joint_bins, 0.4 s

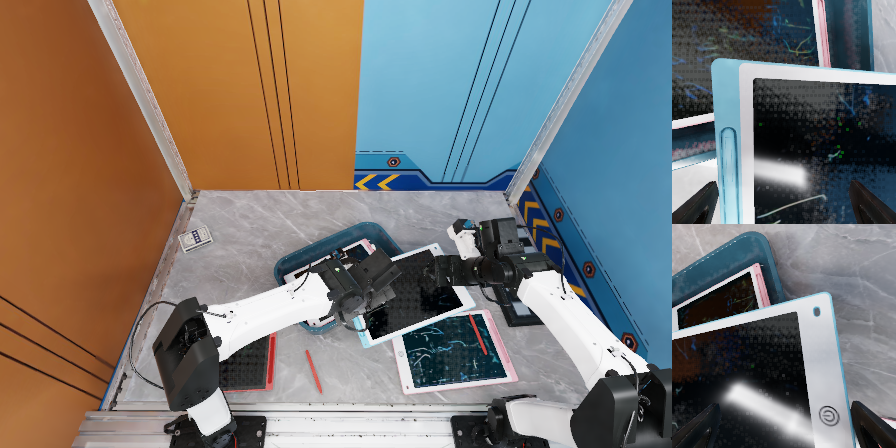R joints 7 73 59 -42 -19 5, 316 -208 171, 47 39 -79, 23 -92 -31, 95. L joints -57 96 80 -48 -13 -79, 250 -15 155, 42 -23 -88, 32 -87 38, 94. Camera -126 54 875, 64 0 -77, 0 -100 0

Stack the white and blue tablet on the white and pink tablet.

102 100 110 108 122 112 255 111 140 141 125 125 123 252
